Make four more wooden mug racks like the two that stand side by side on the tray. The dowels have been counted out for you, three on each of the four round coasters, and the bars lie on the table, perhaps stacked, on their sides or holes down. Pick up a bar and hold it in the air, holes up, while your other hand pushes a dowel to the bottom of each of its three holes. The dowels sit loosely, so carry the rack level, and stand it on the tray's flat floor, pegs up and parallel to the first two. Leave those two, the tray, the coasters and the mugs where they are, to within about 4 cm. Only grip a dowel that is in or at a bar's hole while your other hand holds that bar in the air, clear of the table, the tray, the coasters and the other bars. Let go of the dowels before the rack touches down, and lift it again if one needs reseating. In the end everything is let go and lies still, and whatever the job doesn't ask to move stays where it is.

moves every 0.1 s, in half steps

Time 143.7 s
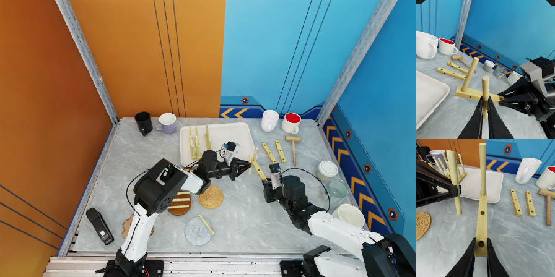C550 R563692359472552581594499534018 L548682372597505524524456413008

L514462511509492482494
L516458510513494485494
L517454512515496486494
L520454513516496487494
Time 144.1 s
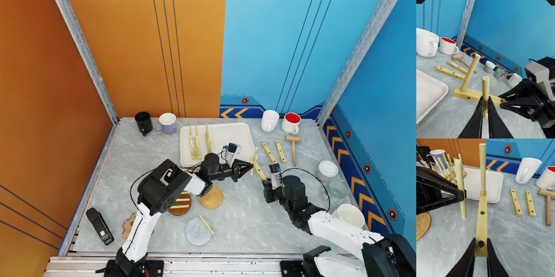C550 R563692359472552581594499534018 L550683373596504526525454415008

L521456512516498487494
L516456510514498488494
L509456509514498488494
L504454509514498488494
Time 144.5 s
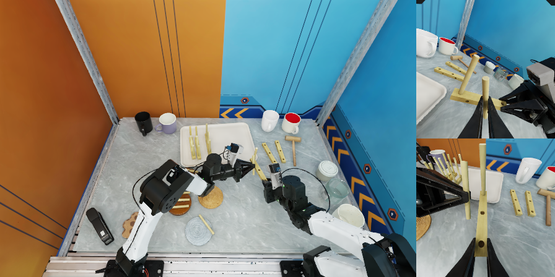C550 R563692359472552581594499534018 L551684373596504526525454415008

L504454509514498488494
L504454509514498488494
L504454509515500490494
L504458507513500491493
